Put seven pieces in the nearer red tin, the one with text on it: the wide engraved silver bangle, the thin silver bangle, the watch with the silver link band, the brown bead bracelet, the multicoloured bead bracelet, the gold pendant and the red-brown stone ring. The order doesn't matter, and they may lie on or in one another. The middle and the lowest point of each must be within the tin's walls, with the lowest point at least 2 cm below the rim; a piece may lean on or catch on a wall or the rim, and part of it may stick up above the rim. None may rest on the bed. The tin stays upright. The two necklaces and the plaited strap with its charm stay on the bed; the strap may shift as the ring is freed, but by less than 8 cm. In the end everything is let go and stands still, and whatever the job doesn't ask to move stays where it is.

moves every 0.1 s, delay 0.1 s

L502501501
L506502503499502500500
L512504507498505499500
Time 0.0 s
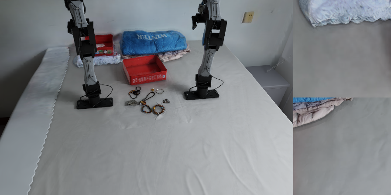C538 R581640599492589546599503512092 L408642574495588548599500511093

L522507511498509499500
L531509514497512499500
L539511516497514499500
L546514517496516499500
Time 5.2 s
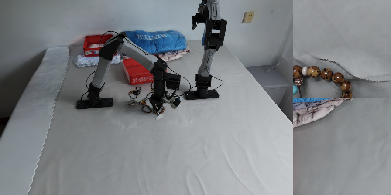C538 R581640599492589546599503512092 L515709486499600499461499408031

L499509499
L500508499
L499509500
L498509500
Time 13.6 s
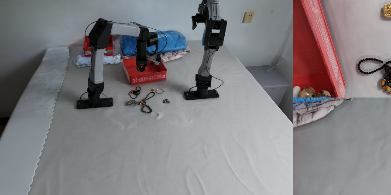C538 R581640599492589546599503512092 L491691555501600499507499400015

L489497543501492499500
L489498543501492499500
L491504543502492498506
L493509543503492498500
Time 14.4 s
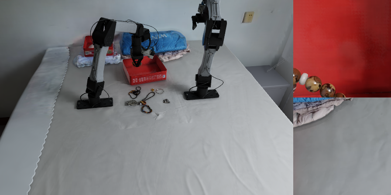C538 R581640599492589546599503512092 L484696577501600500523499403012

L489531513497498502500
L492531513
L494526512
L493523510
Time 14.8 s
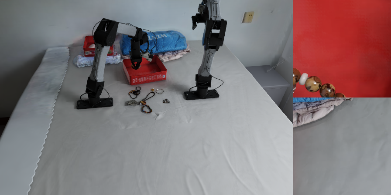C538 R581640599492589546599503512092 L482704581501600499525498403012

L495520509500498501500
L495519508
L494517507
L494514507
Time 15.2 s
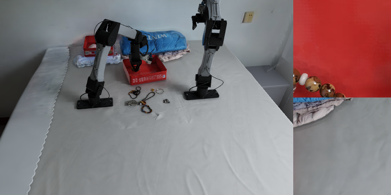C538 R581640599492589546599503512092 L481710584501600498525498403012

L494513507
L495510505
L498508502
L501506500
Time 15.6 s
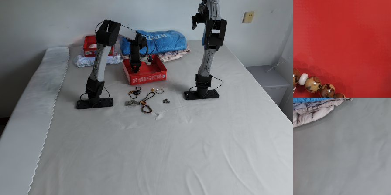C538 R581640599492589546599503512092 L480712585500600498526498403012

L503505499500500500500
L503506499
L501505500
L501505500
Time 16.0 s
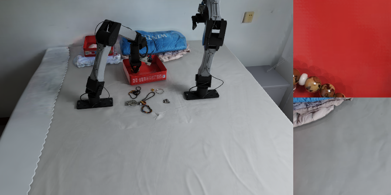C538 R581640599492589546599503512092 L480712585501600498526498403012

L501504500
L501504500
L501504500
L501504500
L501504500
L501504500
L501504500
L501504500
L501503499
L501502499
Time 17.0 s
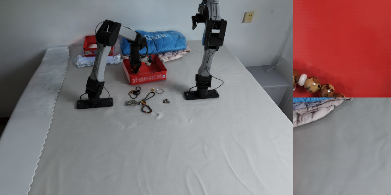C538 R581640599492589546599503512092 L480713585501600499526498403012

L501502499
L501502499
L501502499
L501502499
L501502499
L501502499
L500502499
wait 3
L500501499499500501518
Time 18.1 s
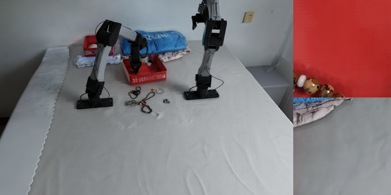C538 R581640599492589546599503512092 L481713585501600498526498403012

L500500499499500501518
L502480491501499499509
L504458483503499498500
L506448476504499497500
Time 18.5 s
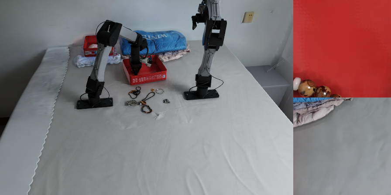C538 R581640599492589546599503512092 L480714583499600496527496404028

L509443477506499495500
L507450475505498496500
L505458471503497497500
L506463467503496497500
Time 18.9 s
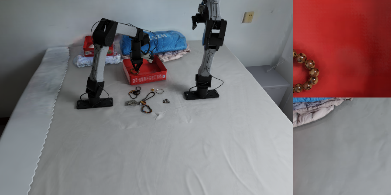C538 R581640599492589546599503512092 L483701574500600498526498403028

L506465465503496497500
L507469463503495497500
L506473462503494497500
L506479460502494497500
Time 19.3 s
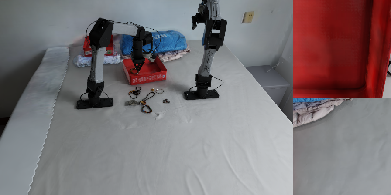C538 R581640599492589546599503512092 L486694562500600498527498404028

L505482459502493497500
L507485460502493496500
L508486461502492496500
L508487461502492496500
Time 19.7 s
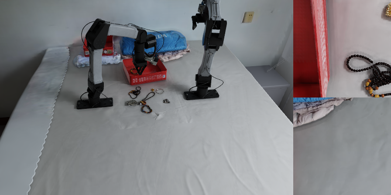C538 R581640599492589546599503512092 L489692548500600499530499405028

L508488460502492496500
L507488460501492496500
L507488461501492496500
L507489461501491495500
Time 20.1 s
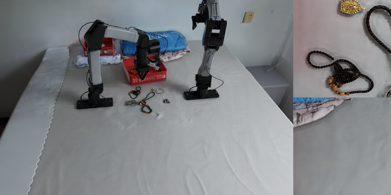C538 R581640599492589546599503512092 L492691534500600499533499406028

L507489460501491495500
L508489460501491495500
L509489461501491495500
L513490463500491496500
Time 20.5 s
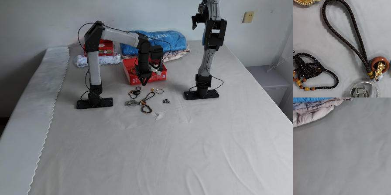C538 R581640599492589546599503512092 L495691519500600499537500407028

L518491464500491496500
L517491476500493496500
L517491477500493496500
L515490477500493495500
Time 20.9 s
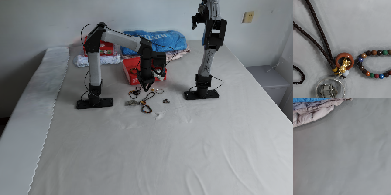C538 R581640599492589546599503512092 L498692507499600499541500409028

L514490475500494495500
L511494480500495495500
L509496485500496496500
L506498489500496497500
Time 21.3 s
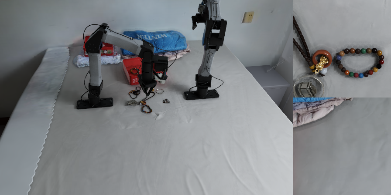C538 R581640599492589546599503512092 L500693500499600499544500410028

L504499491500497498500
L503499492
L502500493500499499500
L501501493
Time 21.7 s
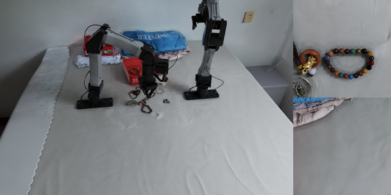C538 R581640599492589546599503512092 L501694496500600499546500411028

L500502494500499500500
L500501495
L500499497
L500498498
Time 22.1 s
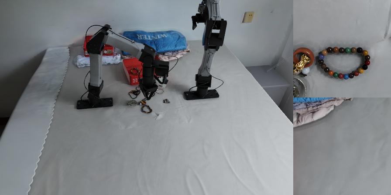C538 R581640599492589546599503512092 L500696494498600499547500412028

L501497500
L501497500
L501497500
L501497500
L501497500
L501496500
L501497500
L501497500
L501497500
L500497500
L500497500
L502508494500506499500
L505519487500511499500
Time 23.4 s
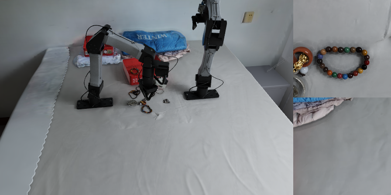C538 R581640599492589546599503512092 L501696494499600499547500412028

L504527483501515500500
L502531484501516501500
L501528489501513501500
L500525494501510501500
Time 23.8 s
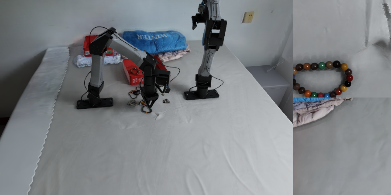C538 R581640599492589546599503512092 L503706488500600499536499407028

L499521498501506501500
L499518500501503500500
L499513501
L499510501
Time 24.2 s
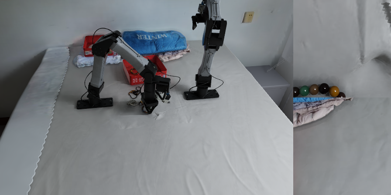C538 R581640599492589546599503512092 L503713487499600499532499405028

L500505501501502500495
L500502501501502500495
L500502501501502500492
L499502501500502501492
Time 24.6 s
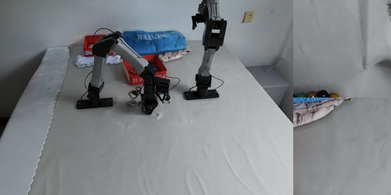C538 R581640599492589546599503512092 L503714487500600499532499405023

L499502501500502501492
L499502501500502501492
L499502501500502501494
L499502501500502501495
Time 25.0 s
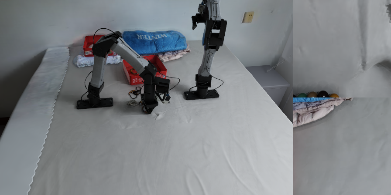C538 R581640599492589546599503512092 L503714487500600499532499405011

L499502501500502501495
L499502501500501501495
L499502501500501501495
L499502501500501501495
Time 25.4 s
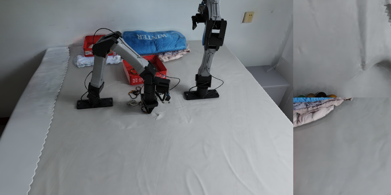C538 R581640599492589546599503512092 L503714487500600499531499405009

L499502501500501501506
L505485500500501497500
L512468499499501493500
L512454498499501493500
L514442498498501491500
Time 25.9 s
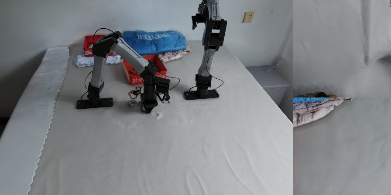C538 R581640599492589546599503512092 L502713487498600500531500405009

L514437504498500490500
L511438510499500491500
L509441515499500492500
L508443520499499492500
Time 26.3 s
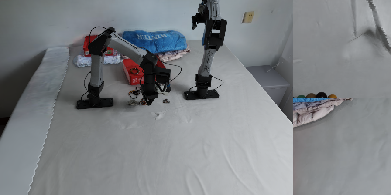C538 R581640599492589546599503512092 L502698487499600499530500405009

L507462514499500493500
L506479507499501495500
L502490502
L502493502500500498500
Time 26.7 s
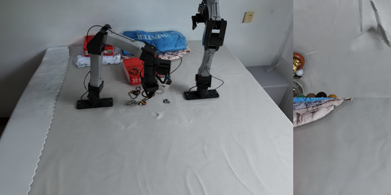C538 R581640599492589546599503512092 L503691490501600499530499405009

L500496501500500499500
L499499501501500500500
L498502501501500501500
L498503502
L498501501
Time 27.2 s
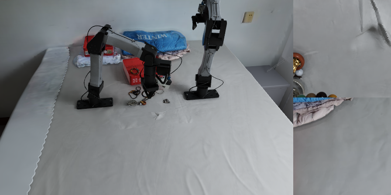C538 R581640599492589546599503512092 L503692490500600499530499405009

hold
L501497501
L501497501
L501497501
L501497501
L501497501
L501497501
L501497501
L501497501
L501497501
L501497501
L501498501
L500492515500495497500
L499486528500489495500
L498484531499488495500
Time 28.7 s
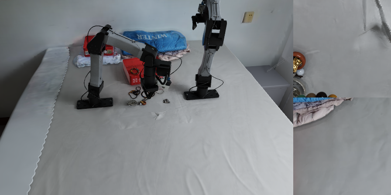C538 R581640599492589546599503512092 L502692492499600499531500405009

L496488535500486496500
L493495537500484499500
L491499540500480500500
L491499542500477500500
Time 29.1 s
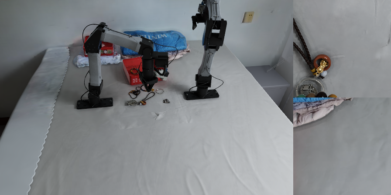C538 R581640599492589546599503512092 L502689503503600499545498411009

L492498542500476500500
L492497542500475499500
L496499543499475500500
L500500544499475500500
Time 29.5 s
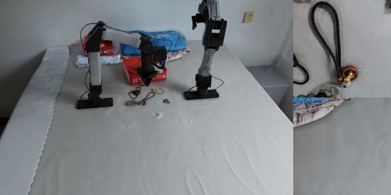C538 R581640599492589546599503512092 L500689516503600500566498425009

L502500531500482500500
L501500530499482501500
L497499533499480501500
L495498542499476500500
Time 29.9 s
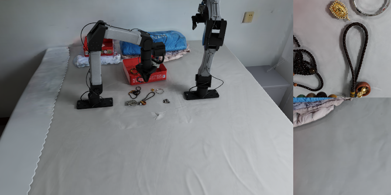C538 R581640599492589546599503512092 L499690527502600501580498440009

L495498544499475500500
L496498544499475500500
L496499543499475500500
L495499542499475501500
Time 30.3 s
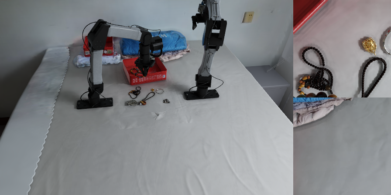C538 R581640599492589546599503512092 L498690541503600501593498462009

L494499542499475501500
L494499544499475500500
L494499544499475500500
L493499544499475500500
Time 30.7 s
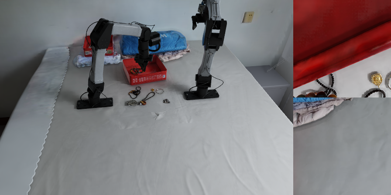C538 R581640599492589546599503512092 L496690554502600502599498487009

L494499543499474500500
L495503542499474499500
L497506541500473499500
L494520529498479501500
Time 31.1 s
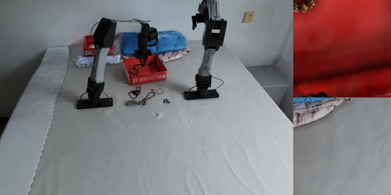C538 R581640599492589546599503512092 L494690568502600503599497512009

L491532518497484502500
L491532511497490502500
L491535501496494504500
L496533497496497503500
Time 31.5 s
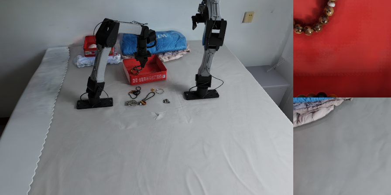C538 R581640599492589546599503512092 L494697574502600502597498526009

L498532495497498502500
L498524496497498502500
L497521496497498502500
L498520497497498502500
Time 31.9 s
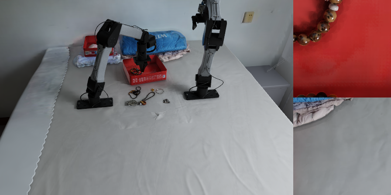C538 R581640599492589546599503512092 L493704574501600502596498528009

L497521497497498502500
L496520497497498502500
L497518496497498502500
L497517497497498502500
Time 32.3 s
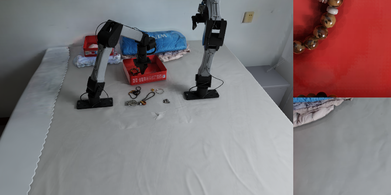C538 R581640599492589546599503512092 L493708574501600502596498528009

L497517497497498502500
L497517497497499502500
L497514497497499502500
L497511497498499502500
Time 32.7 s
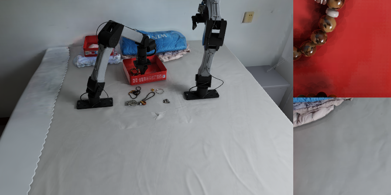C538 R581640599492589546599503512092 L493711574501600501596499529009

L497509497
L497509497
L497508497
L497508497
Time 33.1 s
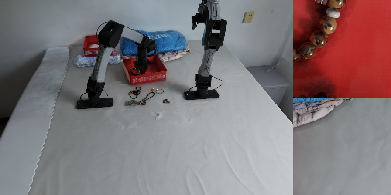C538 R581640599492589546599503512092 L493712573501600501596499529009

L497507497
L497507497
L498507498
L498507498
L498507498
L498507498
L498507498
L498506498
L498505498
L499503499
L499502499
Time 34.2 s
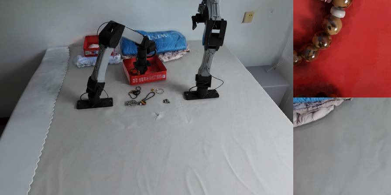C538 R581640599492589546599503512092 L493713573499600500595500530009

hold
hold
L499501499499500500515
L499501499499500500515
L501487500501501499509
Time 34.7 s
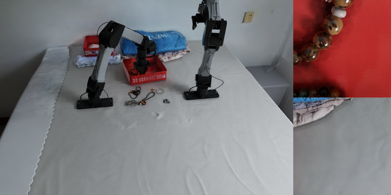C538 R581640599492589546599503512092 L493713573499600500595501530018

L503474500502502497500
L506461501504504495500
L510448504506505493500
L511438503507506492500
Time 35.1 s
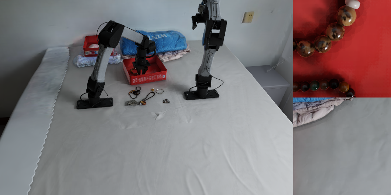C538 R581640599492589546599503512092 L491711571498600498595503530023

L508437498506508493500
L504443489505510494500
L503449482505511494500
L498463473503517496507
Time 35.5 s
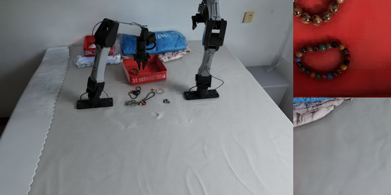C538 R581640599492589546599503512092 L492696569500600501597500524023

L493476466501522499507
L491487472499518500500
L493492471500520500507
L495491469502523498507
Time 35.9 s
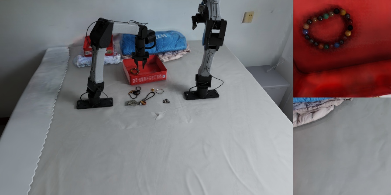C538 R581640599492589546599503512092 L490691560501600501600499508031

L495489460502527497509
L495488460503528496506
L494490460502528496509
L494492460502528497507
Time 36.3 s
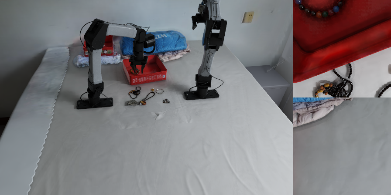C538 R581640599492589546599503512092 L488691547500600500598500483043

L495493460502528497510
L495494460501528497507
L494494460501527497509
L494494460501527497506
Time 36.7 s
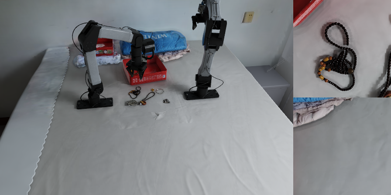C538 R581640599492589546599503512092 L486691533501600500590499456055

L492494459501527498509
L489495459500527499507
L491498463500526498509
L494500467500525497506
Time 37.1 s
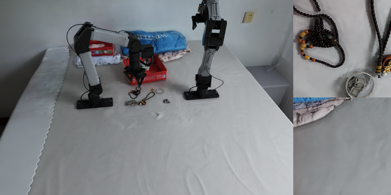C538 R581640599492589546599503512092 L484691519502600500574499432067

L495499478500518498500
L498501483500512497500
L499502485500508497500
L498503485500507497500
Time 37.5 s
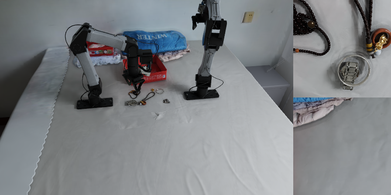C538 R581640599492589546599503512092 L482693511501600500560499420071

L498502487500505497500
L498501490500503497500
L499500492500502497500
L499500495500501499500
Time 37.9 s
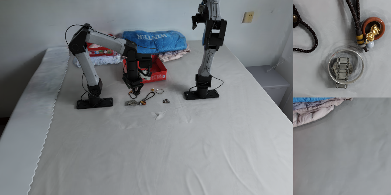C538 R581640599492589546599503512092 L481695507501600500555499417071

L499502497500500500500
L499504499499500501500
L499504499499500502500
L499503499
